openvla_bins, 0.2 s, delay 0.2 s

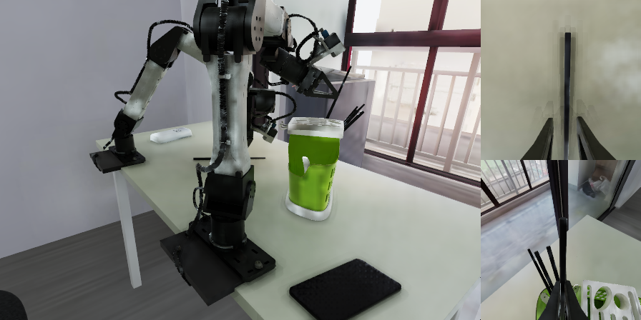R 227 -162 733, 87 48 9, -14 42 -90, 5. L 3 -26 1007, -4 93 36, 6 37 -93, 25. Camera 362, 0 -93 -36

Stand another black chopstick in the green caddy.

126 131 130 128 128 129 0 128 129 128 128 128 128 71
